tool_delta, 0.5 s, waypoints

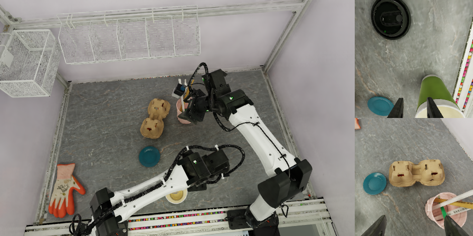R 12 645 352, -68 69 23, 31 -1 95, 70. L 53 749 112, 6 100 8, 9 7 -99, 28. Camera 895, -2 90 43, 100 2 0

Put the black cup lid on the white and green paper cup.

R500500500500500500501 L574454580496512488558
